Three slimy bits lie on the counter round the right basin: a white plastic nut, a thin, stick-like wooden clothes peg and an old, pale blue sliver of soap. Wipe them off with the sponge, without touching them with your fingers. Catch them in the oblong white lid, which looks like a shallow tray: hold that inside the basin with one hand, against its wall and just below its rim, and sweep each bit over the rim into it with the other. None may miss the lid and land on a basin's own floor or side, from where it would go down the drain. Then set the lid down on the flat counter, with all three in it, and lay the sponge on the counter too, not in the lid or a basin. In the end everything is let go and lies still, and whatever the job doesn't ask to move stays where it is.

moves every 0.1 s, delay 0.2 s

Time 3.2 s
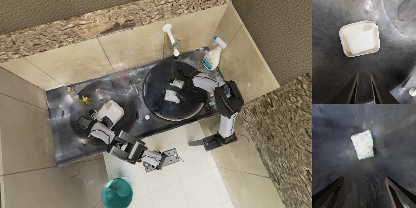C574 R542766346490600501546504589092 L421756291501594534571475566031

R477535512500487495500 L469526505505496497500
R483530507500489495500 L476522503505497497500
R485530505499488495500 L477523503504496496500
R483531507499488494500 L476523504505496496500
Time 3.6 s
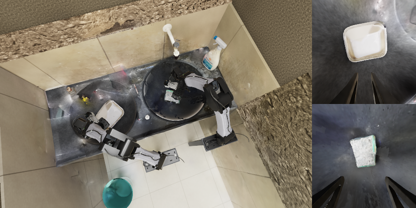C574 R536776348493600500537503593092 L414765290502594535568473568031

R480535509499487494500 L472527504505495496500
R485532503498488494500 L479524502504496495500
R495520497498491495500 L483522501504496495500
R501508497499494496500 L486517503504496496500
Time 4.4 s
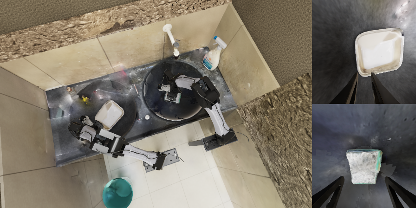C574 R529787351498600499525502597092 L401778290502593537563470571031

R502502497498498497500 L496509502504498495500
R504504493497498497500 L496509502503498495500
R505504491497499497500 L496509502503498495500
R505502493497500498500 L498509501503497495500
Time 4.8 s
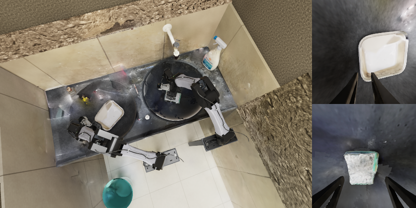C574 R528787352498600500524500597092 L398781290502592538562469572031

R503501496 L502508500503497494500
R502501497 L504506500503498494500
L503504501503498495500
L503503502503499495500
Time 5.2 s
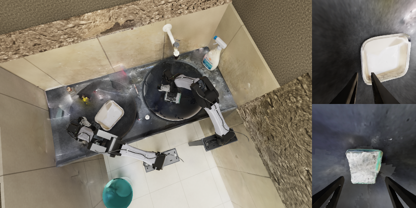C574 R529788351500600498523502597092 L397782290502592538561469573031

L503503502503499495500
L504503502503499495500
L506503500502499495500
L506502499501499496500
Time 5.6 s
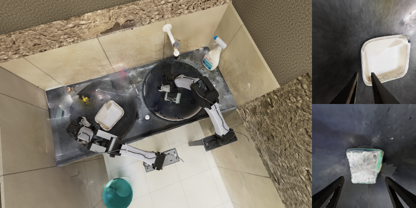C574 R530788351500600498523502597092 L396783291502592540561467572031

L504501500
hold
hold
hold
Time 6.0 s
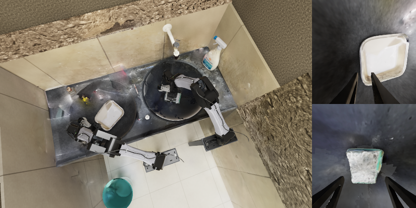C574 R530788351500600498523502597092 L397783290505591541559464573031

hold
R502511500 L500510504499500498500
R502519499500502500500 L500518506499500496500
R502520499 L502519506499500496500
R499518502 L506519506499500496500
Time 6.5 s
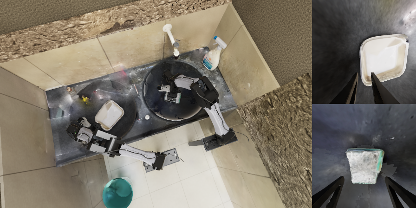C574 R530790350502600496523503597092 L396785291505591541558464573031

R497513505503501502500 L507514507
R496511506504501502500 L503511510
R496509506503501502500 L502509510
R497509506503501502500 L501508510
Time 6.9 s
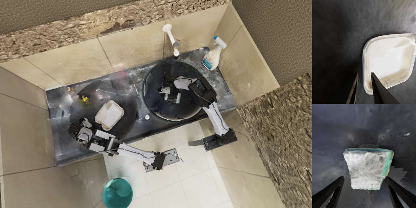C574 R531795349503600495523504597092 L398791291509591540555462574031

R497509506503501502500 L499508510
R496509507504501502500 L498508510
R495508507504501503500 L497509510501501503500
R495507507504501503500 L498510509
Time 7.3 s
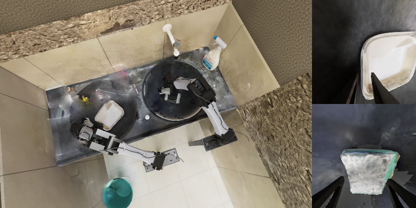C574 R531797348503600495523504597092 L399793292511591540555461574031

R495505507504501503500 L497508507500501503500
R497504506503501502500 L497507504499501503500
R497503505503501502500 L497506503499501503500
R497503505502501502500 L497506502499501503500
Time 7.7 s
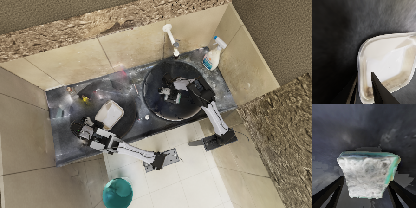C574 R531798349502600496523504597092 L399794294511590541555460573031

R497502505503501502500 L497506502499501503500
R497502505503501502500 L497506502499501503500
R497501504502501501500 L497505501498501503500
R499501502 L497505500498500503500
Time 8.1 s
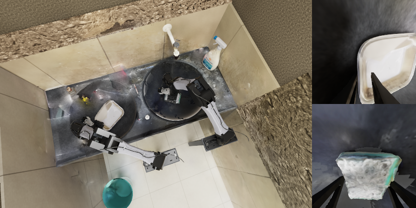C574 R530799349501600497524503597092 L399794295511590542555460573031

L497504498498500502500
L498503496
L499503496
L500502497
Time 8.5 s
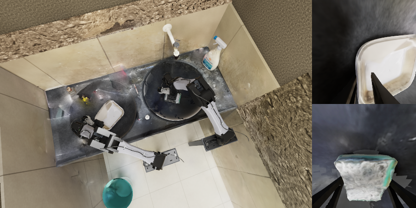C574 R530799350501600498524502597092 L399795296510590542556460573031

L500502497
L500502497
L500502498
L500502498
L500502498
L500502498
L500502498
L501502498
L500502498
R500500500500500500463 L499504496499500500469
R500500500500500500463 L498506494499500500469
R500500500500500500481 L500502496501500499487
R500500500500500500489 L501503497500501499488
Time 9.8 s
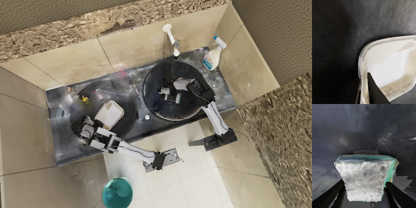C574 R530799350501600498524502597067 L398796295509591541556461574013

R500500500500500500489 L501503497499501500488
R500499500500500500489 L501503497
R508482494499500499490 L503489499505501494490
R516466487497499497490 L505475502511500489490
R528447482496500496490 L513454505516500484490
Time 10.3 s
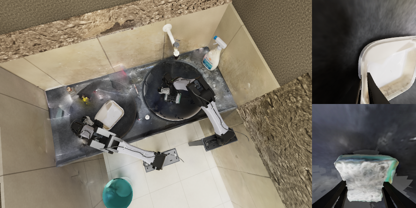C574 R530799350501600497524502597067 L398795295509590542555460573013

R533430482497500495490 L520436507521500481490
R500500500500500500490 L500500500500500500491
R500500500500500500490 L500500500500500500492
R499513496 L501501501500500500492
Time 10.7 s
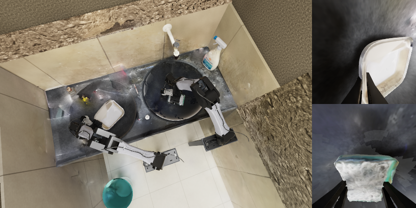C574 R536788345504600494526505596067 L398792296513589545554456572009

R505498491 L501501502
R499492499 L501501502
R499491499
R499491499 L501501502
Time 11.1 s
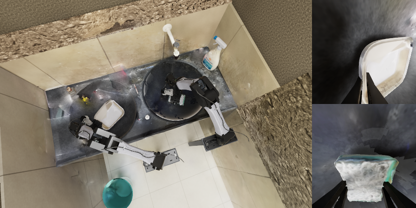C574 R537794344505600492526506596067 L398792296513589545554456572009

R499491499 L501501502500500500522
R499491500 L501501502500500500522
R498491501 L502500502500500499516
R497491502 L506495505503500497500
R497492502 L506494504503500497500
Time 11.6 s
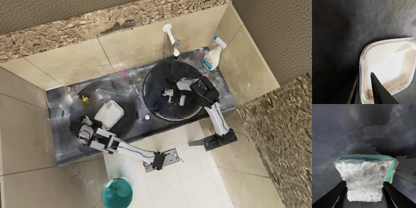C574 R537794344505600492526506596067 L396794295509590542556461573029

R499495501 L506495504503500497500
L505495504499501501500
R501501498 L505495503494503506500
R501501498 L502496501490503510500
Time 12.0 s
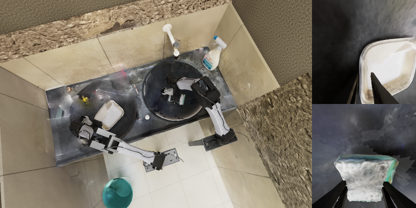C574 R536792345504600494526505596067 L397794295510590542556460573029

R501501498 L495493499486504516500
R501501498 L494494499489502513500
R501501498 L494496499492501510500
R501501499 L494495499496500506500
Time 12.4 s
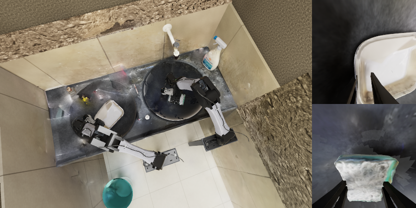C574 R536792345504600494526505596067 L399796296504594534562471573029

L495494499497500505500
L496494499497500504500
L496494499497500504500
L496494499497500503500
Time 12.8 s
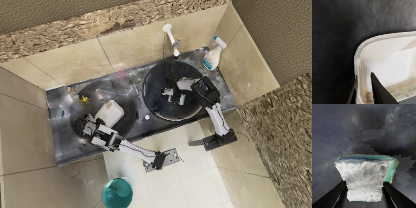C574 R537792344505600493526505596067 L399796296503594533562473573029

L496494499497500503500
L496494498497500503500
L496494499497500503500
L496494499498500503500
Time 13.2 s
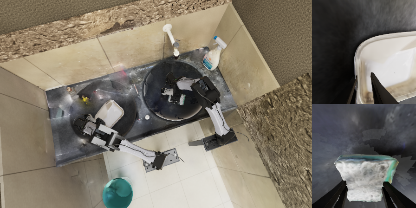C574 R537792344505600493526506596067 L399796296503595532562473574029

L496494498498500503500
L496494498498500503500
L496494499498500503500
L496494499
